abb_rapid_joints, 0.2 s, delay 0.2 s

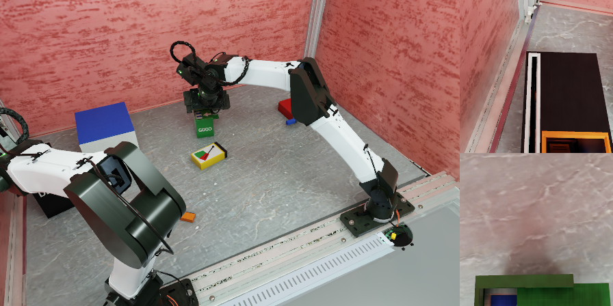R joints 35 142 133 -52 27 42, 525 -27 107, 62 -11 -78, -22 -97 -3, 93. L joints 37 69 52 -16 22 14, 333 479 224, 84 17 -52, 20 -98 0, 40. Camera -322 261 701, 68 -30 -67, -41 -91 -1
T_ROB_R: MoveAbsJ [35.4,141.8,132.9,-51.6,26.8,41.5], vmax, fine, tool0;
T_ROB_R: g_MoveTo 93.3;
T_ROB_L: MoveAbsJ [37.4,69.1,51.9,-16.2,21.9,14.1], vmax, fine, tool0;
T_ROB_L: g_MoveTo 40.2;

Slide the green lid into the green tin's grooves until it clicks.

T_ROB_R: MoveAbsJ [35.0,143.4,129.8,-48.4,26.6,40.4], vmax, fine, tool0;
T_ROB_R: g_MoveTo 93.9;
T_ROB_L: g_MoveTo 40.7;
